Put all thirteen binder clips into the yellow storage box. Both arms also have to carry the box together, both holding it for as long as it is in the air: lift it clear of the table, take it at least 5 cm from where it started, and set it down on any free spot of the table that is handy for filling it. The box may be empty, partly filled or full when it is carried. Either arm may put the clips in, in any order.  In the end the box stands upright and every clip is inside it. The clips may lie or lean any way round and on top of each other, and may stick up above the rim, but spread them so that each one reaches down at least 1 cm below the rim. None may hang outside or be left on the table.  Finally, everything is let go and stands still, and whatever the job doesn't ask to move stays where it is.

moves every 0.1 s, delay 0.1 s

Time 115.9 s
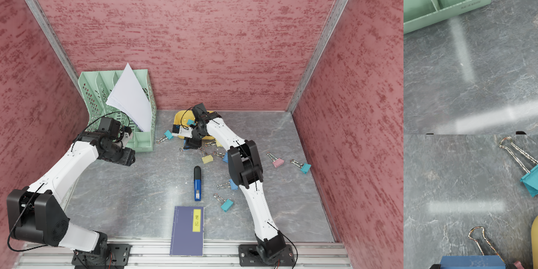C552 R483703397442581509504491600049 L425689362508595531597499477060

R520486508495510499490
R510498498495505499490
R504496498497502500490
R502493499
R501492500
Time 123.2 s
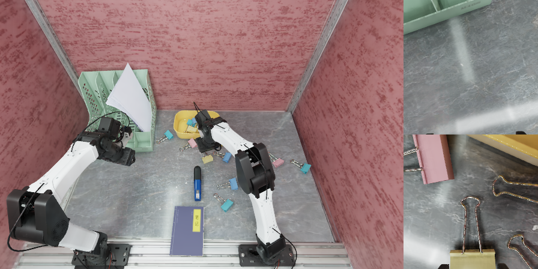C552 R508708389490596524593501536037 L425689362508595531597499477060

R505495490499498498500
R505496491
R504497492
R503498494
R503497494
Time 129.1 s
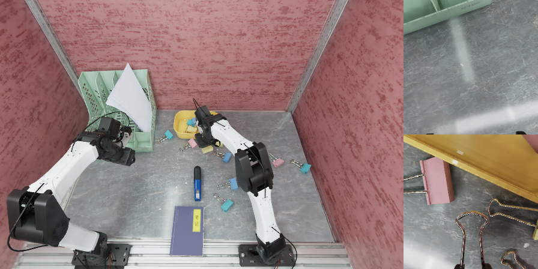C552 R506705395488595529592500539015 L425689363508595531597499477060

R501478504506501502490
R501480504505501502490
R501486504504501501490
R502495502
R501501501
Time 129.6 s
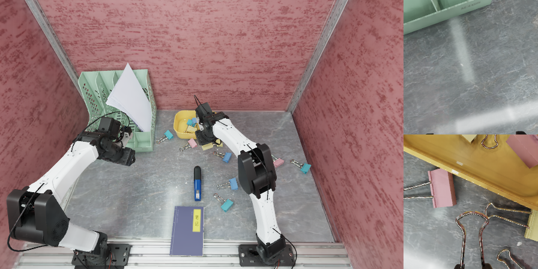C552 R506699396486593534592500538015 L425689363508595531597499477060

R501502500
R501502500
R500502500
R500502500
R500502500
R500502500
R500502500
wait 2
R502483505504499502490
R504464510509499504490
R505456522513499506490
R503449533515498507490
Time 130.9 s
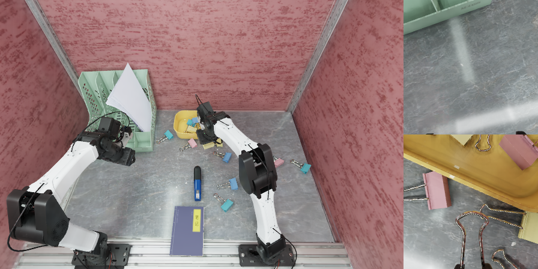C552 R508698397486592536593499537015 L425689363508595531597499477060

R500457540515497507490
R498471540512497505490
R497496535507496503490
R496515533503496502490
R496525531501496502490
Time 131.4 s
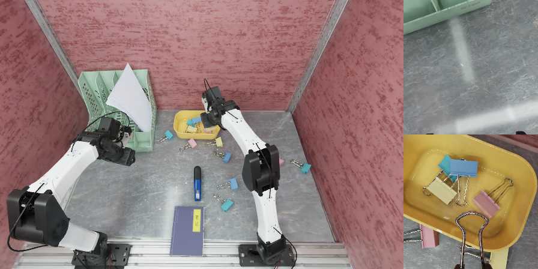C552 R511682412481583553593498536015 L425689363508595531597499477060

R495523532502496502490
R494521532503496502490
R492522530503496502490
R491527527502496502490
R492531524501496502490
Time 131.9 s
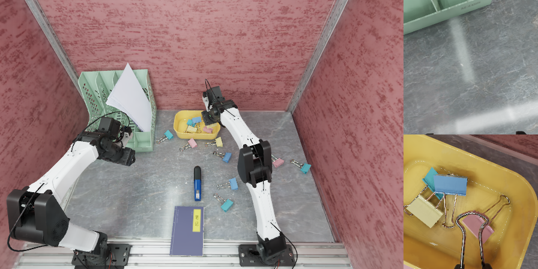C552 R512690423480582554593498537015 L425689363508595531597499477060

R492534521500497502490
R492535519500497501490
R492533517500497501490
R491531515500497501490
R492528512500497502490
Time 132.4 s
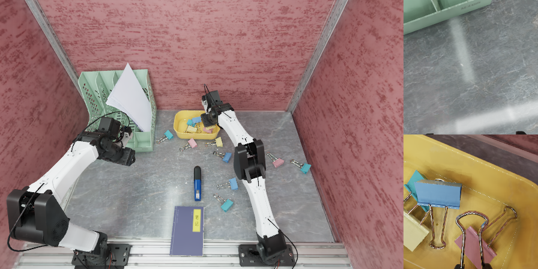C552 R511702429480583553592498538015 L425689363508595531597499477060

R492524510501497502490
R493517507501497502490
R494513506501497502490
R495513504
R495514502
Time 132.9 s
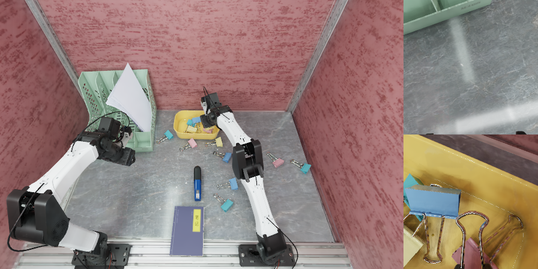C552 R510706432479582553592498539015 L425689363508595531597499477060

R495514502499498501516
R495515501499498501516
R496498502501498501514
R496479502504498502500
R504460488504501502500
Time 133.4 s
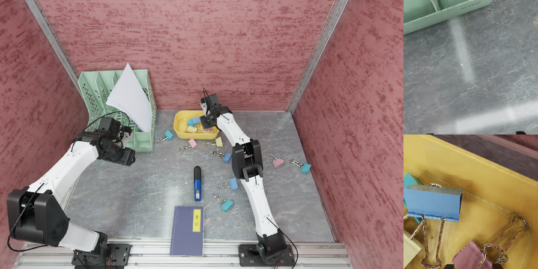C552 R509708432478582553592499540030 L425689363508595531597499477060

R510445473503502501500
R515440466503504501500
R514436471506506502500
R514450473507507502520
R515470472504508501520
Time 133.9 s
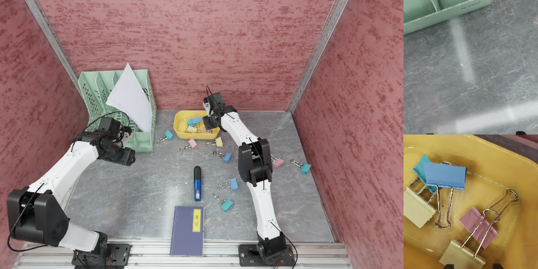C552 R513698422478582552592500539035 L425689363508595531597499477060

R516484470502508501511
R516486472502508501500
R516486473504508501500
R515485475505509501500
R515489476506509501500
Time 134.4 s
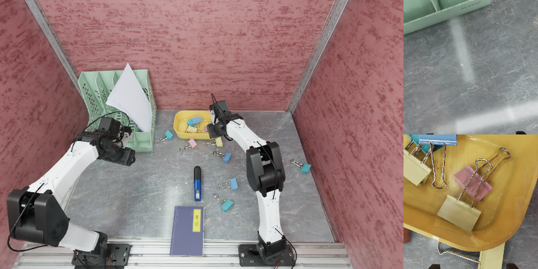C552 R519700408482585550594500533050 L425689363508595531597499477060

R515492478506509501500
R515497479505509501500
R513499481505509501500
R509493489506507501500
R508493492506507501500
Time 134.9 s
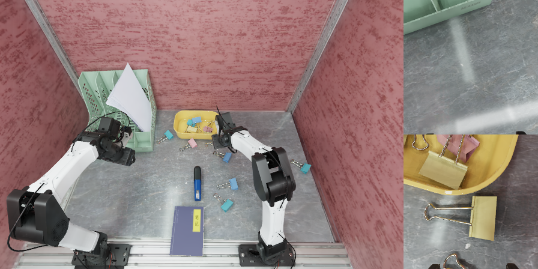C552 R525706398487586550597500525050 L425689363508595531597499477060

R507492495506506501500
R507493493505506501500
R506495495505505501500
R504494498505505501500
R503493500505505501500
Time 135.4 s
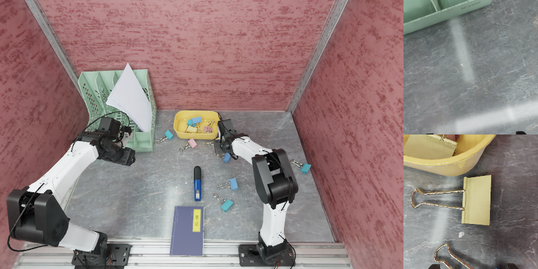C552 R528711395489585551598500522050 L425689363508595531597499477060

R503489501505504500500
R502490502504504500500
R501493503503503500500
R501495503503503500500
R501497504502503500500
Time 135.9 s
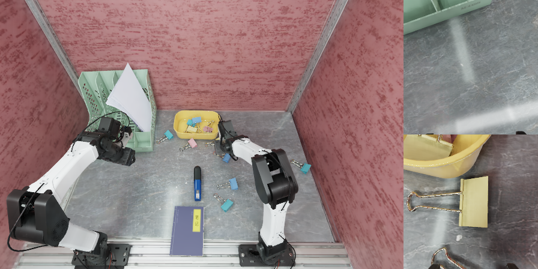C552 R528711395489584553598500520050 L425689363508595531597499477060

R501499504502503500500
R502500502501503499500
R502499502
R502498501
R502497501
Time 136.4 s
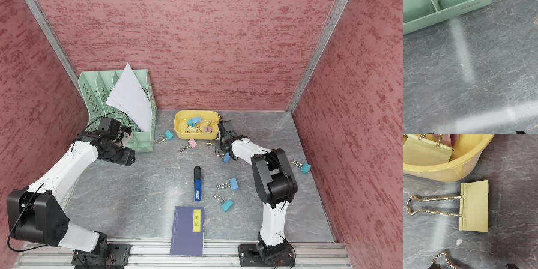C552 R528712396489584554598500520050 L425689363508595531597499477060

R502497501
R501497501
R500497501
R499498500
R498498500
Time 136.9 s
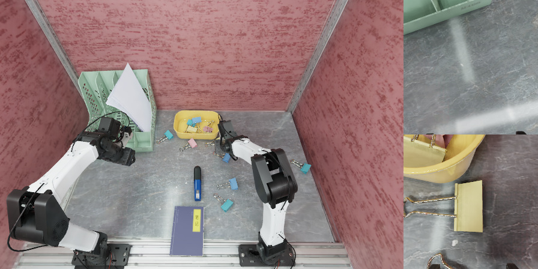C552 R529711396491583555599499517050 L425689363508595531597499477060

R498498500
R497498500
R498498500
R499498500
hold
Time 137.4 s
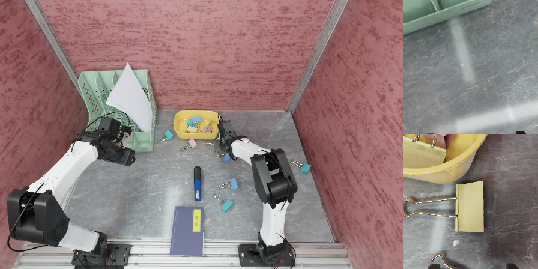C552 R528711396491583555599499517050 L425689363508595531597499477060

hold
R498507508
R497516515501500501500
R497523518
R498528515
R499522512
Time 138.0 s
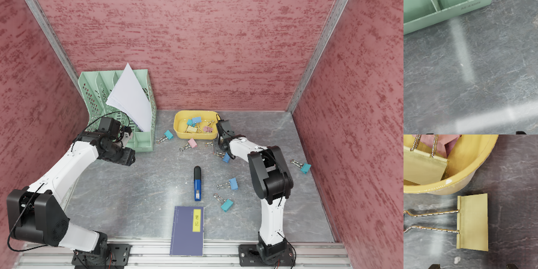C552 R527714400491583556599499517050 L425689363508595531597499477060

R500514512
R500508511
R501507509
R502507506
R503507504
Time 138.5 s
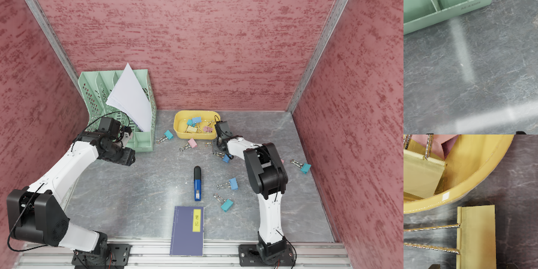C552 R526719403491583556598499517050 L425689363508595531597499477060

R503507502
R503506502
R502506501
R503506501
R501506501499500501462
R501504500499500501462
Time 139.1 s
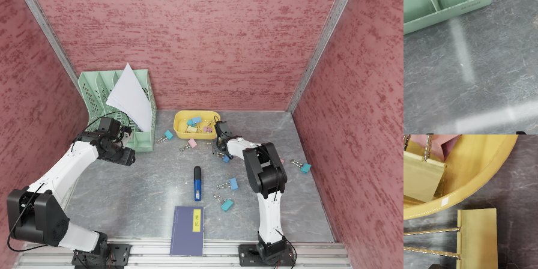C552 R526720404491582556598499517041 L425689363508595531597499477060

R501502500499500500480
R502502499499500500485
R504492496499500500485
R506483492499500500485
R507464489
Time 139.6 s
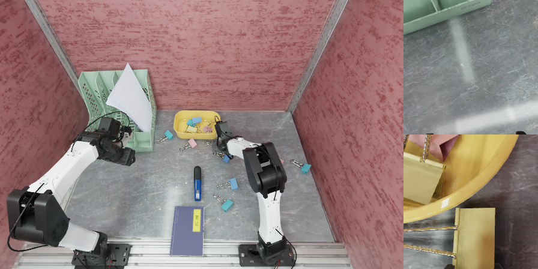C552 R526720404490582556598500517029 L425689363508595531597499477060

R508446486
R505432491
R501426497
R500447497
R502472492
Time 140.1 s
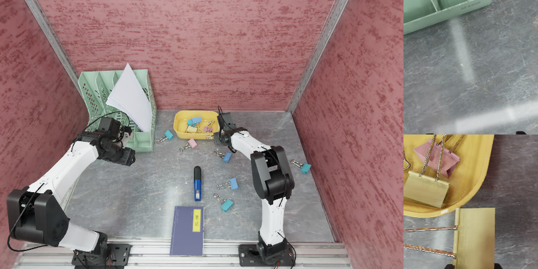C552 R527704404490582556599501516029 L425689363508595531597499477060

R503490488497499498490
R503493490
R502490494
R501488497
R500488499
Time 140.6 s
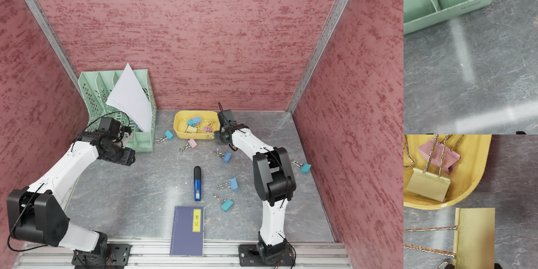C552 R528702401491584553599500517029 L425689363508595531597499477060

R499490500
R499495501
hold
hold
hold
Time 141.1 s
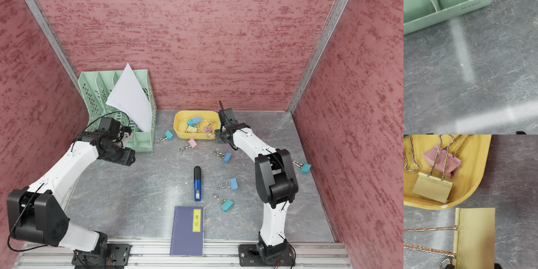C552 R528699401491583555598500517029 L425689363508595531597499477060

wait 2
R494500510 L509503506501504499476
R487498519 L519506512503508498476
R482499527 L526509519504511497487
R481509526 L531511522505513496500
R480519521495501499490 L532510524505514496500
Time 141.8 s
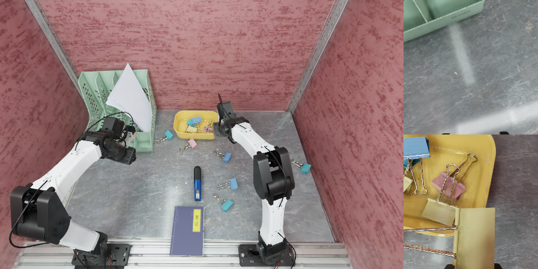C552 R525693409489580559598500518029 L429690365511594532596499471037

R480522519494501499490 L532508525506514495500
R480521520495502499490 L533507526507515495500
R481521522495502498490 L534506526508515495500
R482524522495502498490 L535506526508515495500
R483528521495502498490 L535506526508515495500
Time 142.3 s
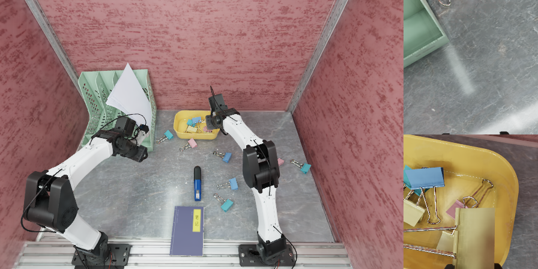C552 R517693420488580559598501519029 L440695372520592534590496456037

R485535517494502498490 L535506527508515495500
R487539516494502497490 L534506526507515495500
R489542512495502497490 L535506526507515495500
R491543509495502497490 L535506525507515494500
R494540504495502498490 L535507524507516494500
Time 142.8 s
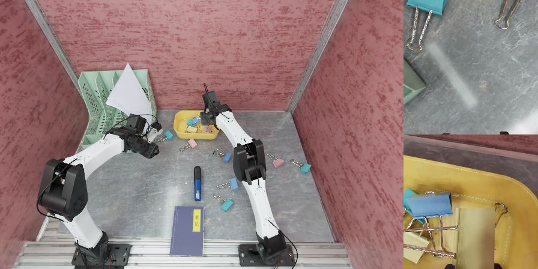C552 R511700429488581558598501519029 L451699381530588536582496442037

R496535504496502498490 L535508523507516494500
R497527501497502499490 L536508523508516495500
R497521500498502499490 L537508523508516495500
R498518500498502499490 L537508523507516494500
R498518499498502499490 L536509523507516494500
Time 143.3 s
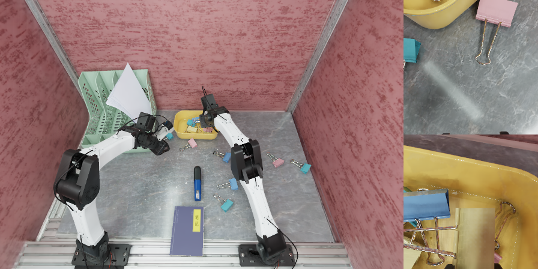C552 R510705430489582556598501519029 L463703389540585535571496429037

R498518500498502499515 L534510521507516494500
R498518500498502499515 L534511519507515495500
R497503501501502500512 L531510516506514495500
R497485501503501501500 L528510514505513495500
R502468493504498501500 L521509510504510496500
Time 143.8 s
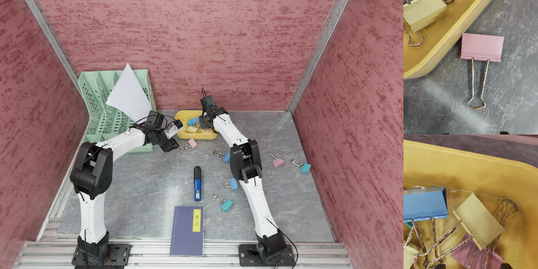C552 R510708430490583556599500517042 L473707396549580534559498419037

R508457484503495501500 L517509507503507497500
R511453480503494501500 L513508505502505498500
R514450479504489501500 L513507505502504498500
R516458477504485501500 L512508505502503498500
R520472472502481500535 L510507504501503498500
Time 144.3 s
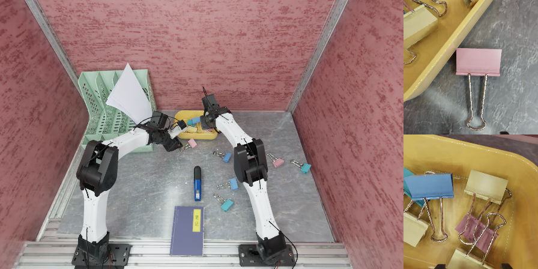C552 R512700423488583555597499523042 L476709398552579533555499416037

R523480472501480500535 L509506503501503498500
R522483472501479500518 L508505502501503498500
R519482472502478501500 L507504502501503498500
R518483471503477501500 L507504501500503498500
R517484470503476502500 L507504501500503498500
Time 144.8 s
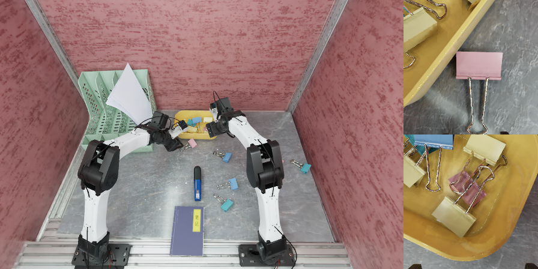C552 R522700412479585547591499542077 L477710399552579533555499416037

R518487470503476501500 L506504501
R517489469502476501500 L504502500
R517492468502476501500 L503500500
R516494467501476501500
R517496465501476501500
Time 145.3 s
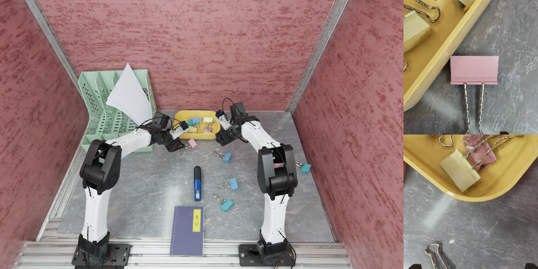C552 R530701401469586540578499562077 L479711399554578532552498415037

R517498464500476501500
R517500462499476502500
R515501462499476502500
R509498469499481502500
R506497471500483502500
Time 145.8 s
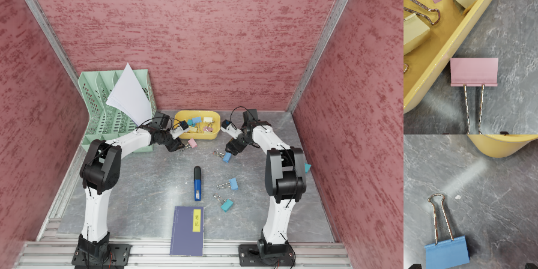C552 R539705391462588530562499579077 L479711399555578532552498415037

R505497474500484503500
R506498473499485503500
R506499477499488503500
R502500480499490503500
R499501482498491504500
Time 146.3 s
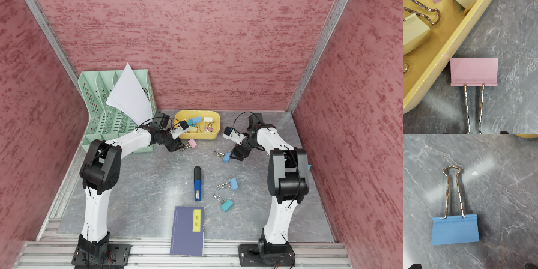C552 R542708386460588524549499587077 L479711399555578532552498415037

R498497484498493504500
R497499487498495504500
R496502488498497504500
R495503488497498504500
R495504489497498504500
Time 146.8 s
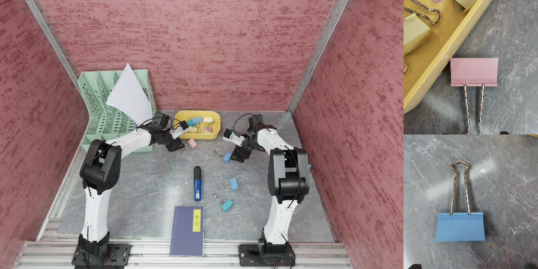C552 R542709385459588523545498589077 L479711399555578532552498415037

R495503491498498504500
R496502491497498504500
R497503490497498504500
R497502489497498504500
R497502489496499504500
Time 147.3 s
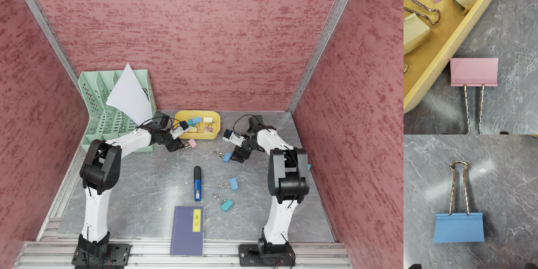C552 R542709385459588524545497589077 L479711399555578532552498415037

R497502489496499504500
R497502489496499504500
R497502489496499504500
R498501491497499503500
R498499495
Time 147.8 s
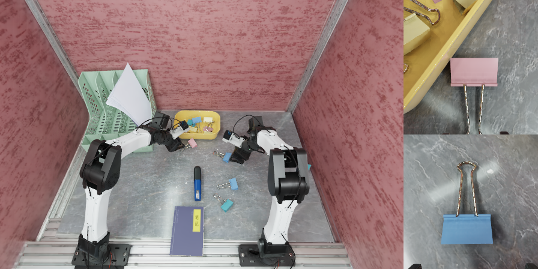C552 R541710384456587521544500590077 L479711399555578532552498415037

R499498498
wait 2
R501498501
R501498501
R501498501
R501498501
R501499501
hold
R501498501
L506509502500500500508
L513519504500501500508
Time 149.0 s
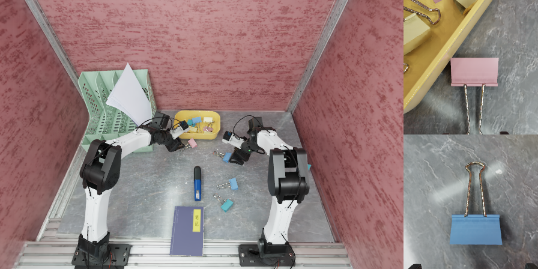C552 R540710382455587519543503590077 L479711399554578532552498415037

R497509505 L516523507500501500505
R492519509502501499500 L517520509
R489525510 L513510510
R489530508 L510502512504499498500
R488529507 L508499511504499498500
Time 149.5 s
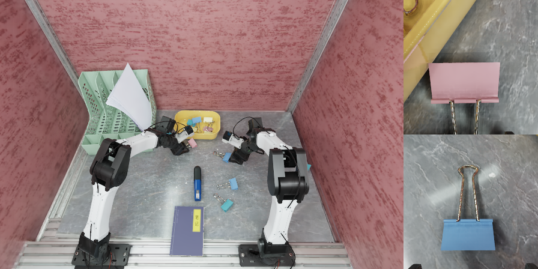C552 R539712384454586522544500590077 L484721400554579529551497414044

R490526505498501498500 L507501508503499499500
R492522504498501498500 L506501506
R494521503498501498500 L504500504
R495519501497501498500 L503500503
R496517500497501498500 L502500502
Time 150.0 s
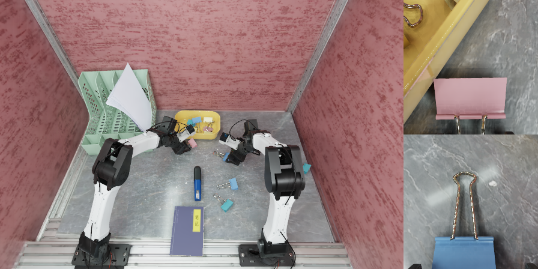C552 R537716386455586523543499590077 L485721402554578531551499414044

R497515499497501498500 L502500502
R497514499497501498500 L502500502
R497515498497501498489 L501500502500500499490
R496514498497501499489 L501500501500500499490
R497513498497501499461 L500500500500500499460
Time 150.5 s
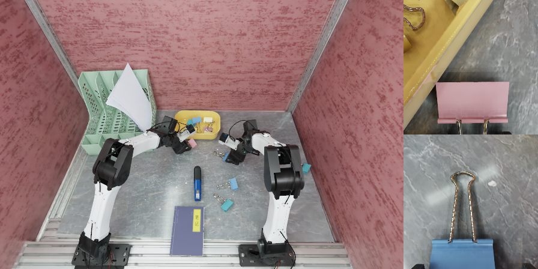C552 R537718387455586523544499590070 L486721402554578532552499414038

R499508498498501499466 L500500499500501500465
R500503500499501499483 L500500499500501500486
R500503499499500500486 L499501498499501500486
R503493497499500500486 L498491495499500500486
R506482496499500500486 L498482490
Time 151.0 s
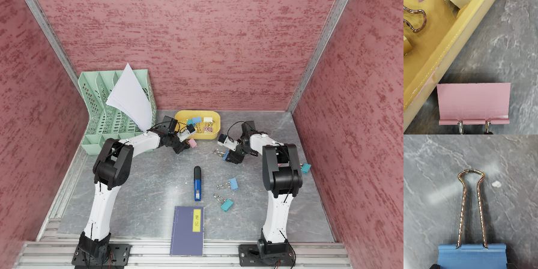C552 R536720387456587522544500590049 L486721403554578532552499414015

R503463497 L498463487
R501444500 L497445484
R491431518503507501490 L498430489502493498490
R483424535507515502490 L500422496506485496490
R484443527506514502490 L500438500506486496490
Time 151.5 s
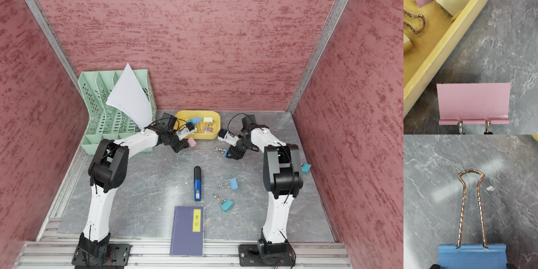C552 R535710389457588521548502588049 L486712400553578532554497416015

R491463512503510502490 L498461499503490498490
R501480500500506501490 L495483498501494500490
R504482500501504501490 L494491498500496501490
R503480502503502501490 L494491498
R502480504504501501490 L495490497
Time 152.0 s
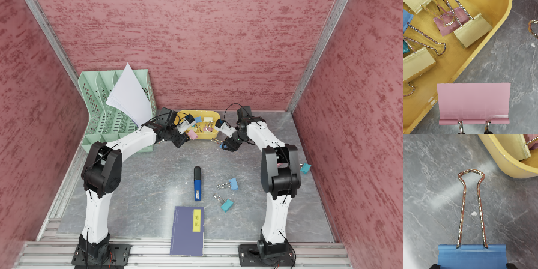C552 R531704393459588525556502583049 L487701400552576539561499421015

R502480504505500501490 L496490497
R501481505505500501490 L497489498
R500486504504500501490 L499489499
R499494503 L500493500
hold
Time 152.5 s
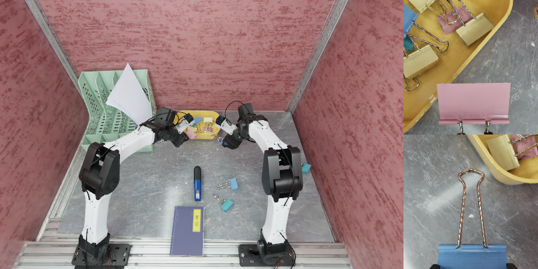C552 R531698394459586529556499583049 L486699400551576541562500422015

R500503500 L500502500
R500503500 L500503500
R500503500
R500503500 L500502500
R500503500
R500503500
R500503500
R500503500
R500503500
R500503500 L497492512499494498490
R499503499 L494483524497489497490
R499503499 L495479526497488497490
R500503499 L494483532497487497490
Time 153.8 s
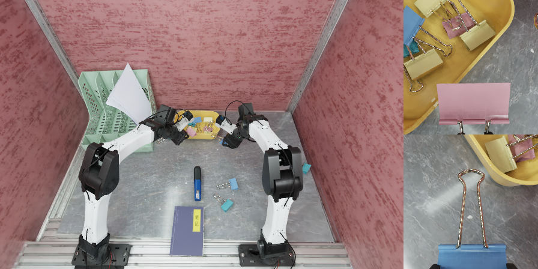C552 R531698394458586529556499583049 L486694402551575543565499424015

R500503499 L489498530494485499490
R500503499 L487511532492484500490
R500503499 L487516533491484500490
R500503499 L489520533491484499490
R500503499 L490524533492484498490
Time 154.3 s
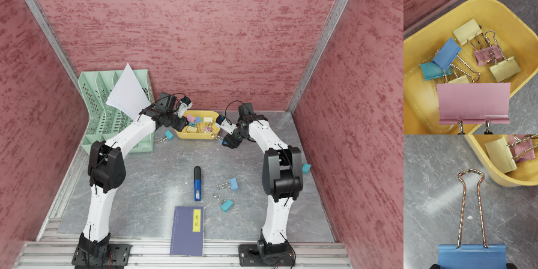C552 R531698394458586529556499583049 L485688414547573550576495436015

R500503499 L492532528492484498490
R500503499 L493538525492484499490
R500503499 L495541522493483499490
R500502499 L496541520494483498490
R495492508500507500490 L498538517496485498490
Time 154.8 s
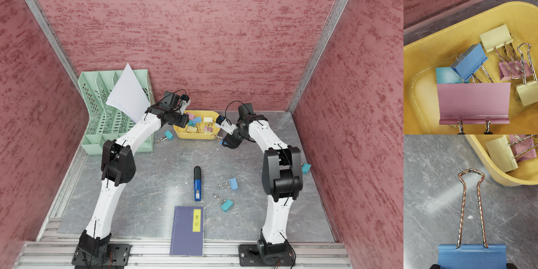C552 R531698394458586529556499583049 L484697424540576552586488451015

R490483516501514501490 L501533517498487498490
R484481527502519501490 L503526517500491498490
R480481533503521501490 L503520516502493498490
R477486536504522500490 L502513512502496499490
R479492536503523500490 L502509510503497499490
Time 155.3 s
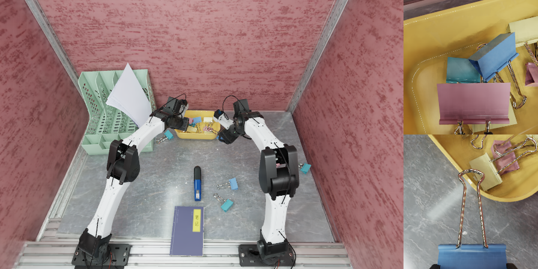C552 R527695400461586534568501573049 L483707427534578552591485463015

R481495538504524500490 L502509508
R482494539505524500490 L502509507
R483495539505525500490 L502511505500499500516
R482495539506525500490 L501512504500499501516
R483498538506525500490 L502497505502499500513
